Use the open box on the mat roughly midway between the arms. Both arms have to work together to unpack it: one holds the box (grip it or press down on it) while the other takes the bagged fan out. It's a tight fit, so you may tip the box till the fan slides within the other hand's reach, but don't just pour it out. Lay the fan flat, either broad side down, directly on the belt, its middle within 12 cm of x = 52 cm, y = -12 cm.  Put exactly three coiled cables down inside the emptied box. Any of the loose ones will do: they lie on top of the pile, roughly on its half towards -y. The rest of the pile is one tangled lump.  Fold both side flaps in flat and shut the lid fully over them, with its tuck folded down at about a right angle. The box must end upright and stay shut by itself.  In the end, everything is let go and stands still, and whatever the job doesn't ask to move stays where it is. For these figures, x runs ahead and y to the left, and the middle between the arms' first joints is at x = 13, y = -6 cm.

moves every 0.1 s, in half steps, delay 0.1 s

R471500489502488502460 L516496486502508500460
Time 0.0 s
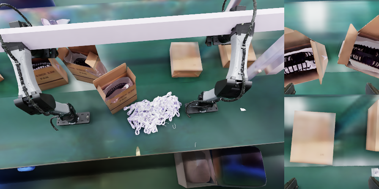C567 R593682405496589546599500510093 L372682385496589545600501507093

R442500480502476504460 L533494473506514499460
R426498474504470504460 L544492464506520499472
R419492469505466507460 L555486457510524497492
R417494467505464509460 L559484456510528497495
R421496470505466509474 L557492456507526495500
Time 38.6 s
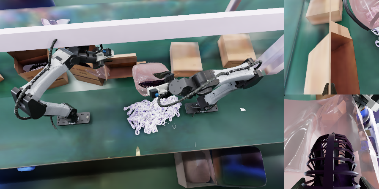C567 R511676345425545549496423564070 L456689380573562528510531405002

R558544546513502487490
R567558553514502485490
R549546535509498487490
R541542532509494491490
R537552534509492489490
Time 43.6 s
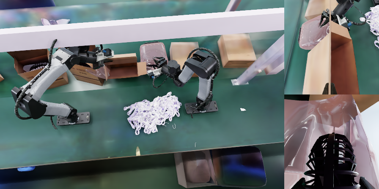C567 R513739412433526570490404525070 L456689379574562527510530405002

R501508492
R503508494
R504508496
R502504498
hold
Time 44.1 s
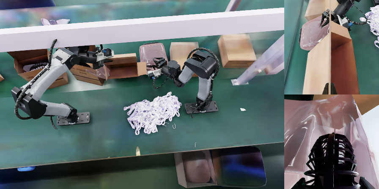C567 R513739411432526569489404526070 L456689379574562527510530405002

hold
hold
R502512502492500495523
R502522502487500489523
R502532502480500484521
R500536502476502479500
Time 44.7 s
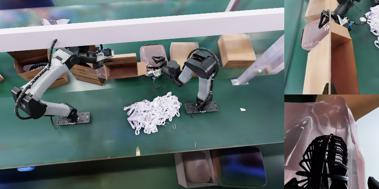C567 R513741411433530568487405528092 L456689380574562527510530405002

R506538497470502475500
R515544490467502468500
R535536473464502464500
R551530457462500460500
R567520441456496459500
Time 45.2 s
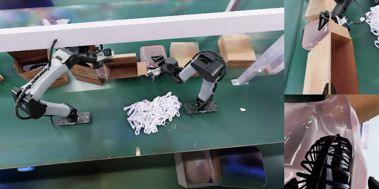C567 R514741410437544563476411539092 L456689380574562527510530405002

R576518429450494461500
R565530438453494465500
R569532435447492468500
R574532429441488470500
R581526418435486471500
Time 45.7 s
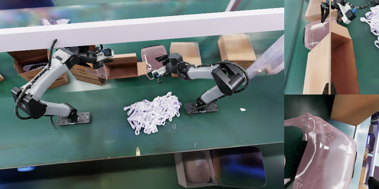C567 R523735403440561553466422552092 L456689380574562527510530405002

R580522408430482473500
R575532399424480474500
R575540395420480474500
R572538393420478476500
R568532390420478478500
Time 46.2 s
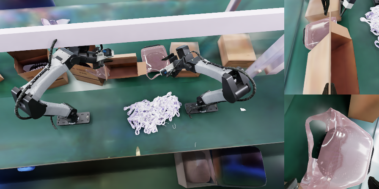C567 R534732397443576530457441568092 L456689380574562527510530405002

R564530388420478480500
R564526384418480479500
R561524378417480481500
R557522373419482484500
R544516386433486487500
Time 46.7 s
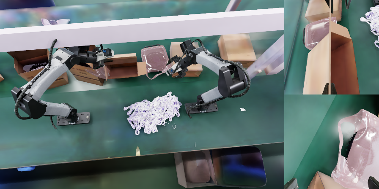C567 R542736388449586498446469578092 L456689380574562527510530405002

R534516391441488490500
R526512402450492493500
R524512408452494493500
R523514410455496491500
R523516410455496491500
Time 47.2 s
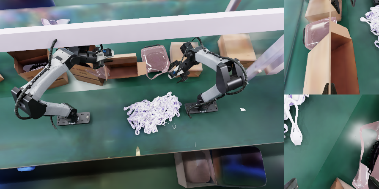C567 R544739381451586485441479578092 L456689380574562527510530405002

R523514412455496491500
R523512416455498491500
R523510418457498491500
R523510416457498489500
R522506420459498490500
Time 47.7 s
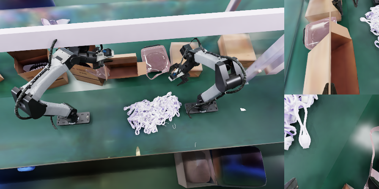C567 R545741378452585480440484579092 L456689380574562527510530405002

R522504424461498492500
R522500428463500492500
R521498430463500492500
R519498432465500492500
R519496434465500492500
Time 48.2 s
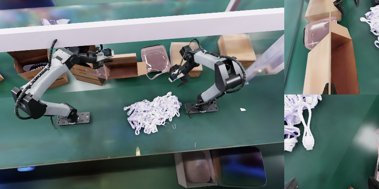C567 R545742376452585478440486578092 L456689380574562527510530405002

R521498438467500491500
R520496446471500491500
R517496454475500491500
R514496461481500494500
R513496471485500494500
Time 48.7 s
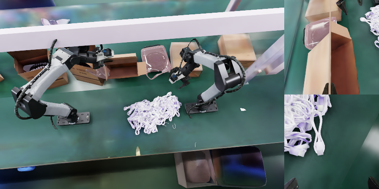C567 R546742371453583469439495579092 L456689380574562527510530405002

R510496481490500495500
R505496488494500497500
R502498496
hold
hold
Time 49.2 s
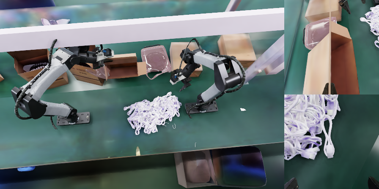C567 R548742368455582464439501579092 L456689380574562527510530405002

R500500504
R500500504
R500500504
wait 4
R498500504502500500460
R498500504502500500460
R500500504502500500461
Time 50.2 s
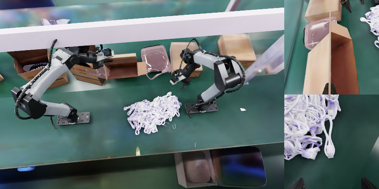C567 R548742368455582464439501579053 L456689380574562527510530405002

R500500504502500500482
R500500504502500500490
hold
hold
hold
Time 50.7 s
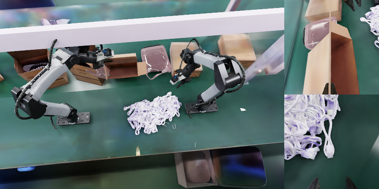C567 R547742368455582465439500579036 L456689380574562527510530405002

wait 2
R489522487498500502500
R478540476495500506500
R479542474493502505500
R477542473491504507500
R474538481493504507500
R474538477493504507500
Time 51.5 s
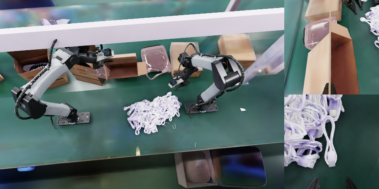C567 R545749364453580463438500578036 L456689380574562527510530405002

R480526484493504505500
R481520488495506506500
R483518490496506504500
R486522482494504503500
R490518485494504501500
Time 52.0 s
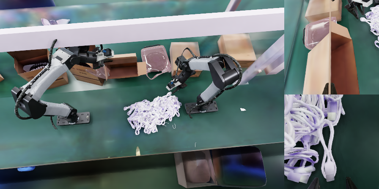C567 R541753362452579463438499578036 L456689380574562527510530405002

R489516487494504501500
R489514487496504502500
R490518483494504501500
R490518481494504499500
R493514485494504499500
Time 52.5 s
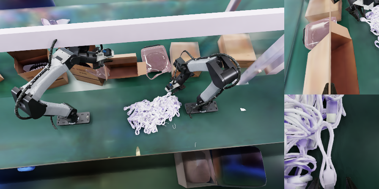C567 R540756361451579463438498578036 L456689380574562527510530405002

R495510489494504499500
R499506490494504499500
R501506488494502499500
R501506488494502499500
R501506488494502499500
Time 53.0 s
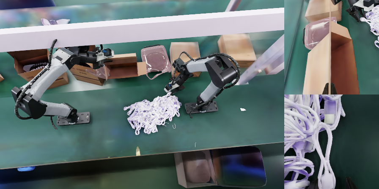C567 R539756361451579464439498579036 L456689380574562527510530405002

R501504488494502499500
R499502492
hold
hold
hold
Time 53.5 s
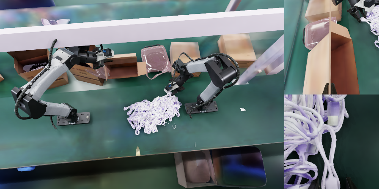C567 R539757360451578462439500579036 L456689380574562527510530405002

hold
hold
R502500500500500500464
R502500500500500500464
R502500500500500500481
R500500500500500500481
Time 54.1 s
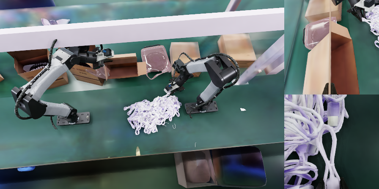C567 R539757360451578462439500579019 L456689380574562527510530405002

R500500500500500500481
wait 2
R501476508
R501452514
R484426520508504499490
R465406525516510500490
R444410518524518497490
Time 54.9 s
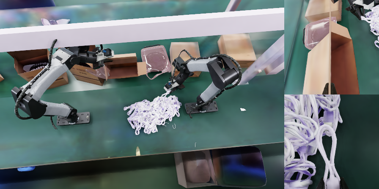C567 R536749362449578465440496580019 L456689380574562527510530405002

R430424511529528491490
R422434514533536487490
R414434529539546490490
R405428546545550495490
R400424554551554497490
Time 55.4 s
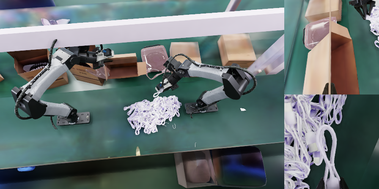C567 R522737358452586484447487583019 L456689380574562527510530405002

R400422556552554499490
R399424558552554501490
R405428560552554503490
R409430561552552503490
R432438555542542506490
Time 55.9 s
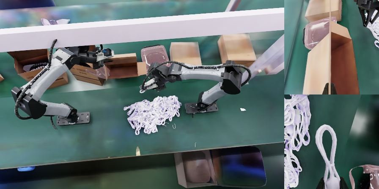C567 R504727361457589517463466586019 L456689380574562527510530405002

R434438551542540506490
R437436548544540505490
R442440540538534506490
R438436538540534506490
R439434544542536504490
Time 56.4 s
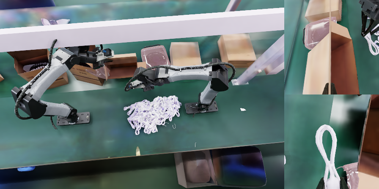C567 R491721364463584538475451584019 L456689380574562527510530405002

R444438540540532506490
R439444544540532504490
R442450552542534502490
R448452551538530506490
R466474555532524505490
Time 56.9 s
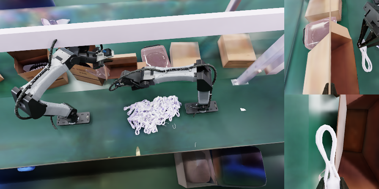C567 R477716369471576558486437576019 L456689380574562527510530405002

R486488557526518505490
R482490558521514508490
R479484550519510512490
R479482548519508514490
R481482548517508514490
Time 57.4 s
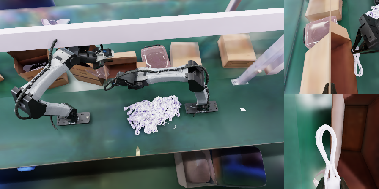C567 R476720373475574562486434574019 L455689380573563528510530405002

R483488548517508512490 L504498498
R483488548517508512490 L504498498
R483490545515508510490 L504498498
R485492543515508510490 L502496498
R486494541515508510490 L504496498
